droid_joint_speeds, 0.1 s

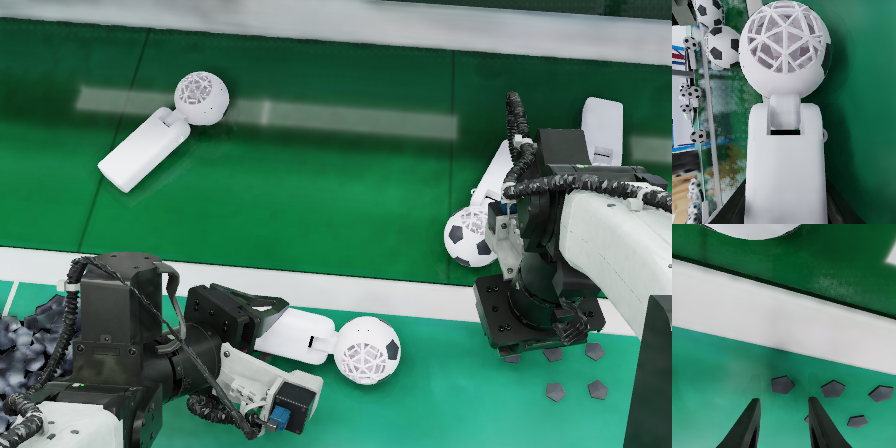R joints 4 96 57 -51 0 -11, 274 -156 31, -1 0 -100, 26 -97 0, 34. L joints 2 67 13 9 36 104, 258 85 47, 58 -57 -58, -60 18 -78, 44. Camera -20 -5 709, 52 5 -85, 10 -100 0

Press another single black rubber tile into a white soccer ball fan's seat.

[-0.01, 0.06, -0.06, 0.12, -0.01, 0.01, 0.64, 0.00, 0.00, 0.00, 0.00, 0.00, 0.00, 1.00]
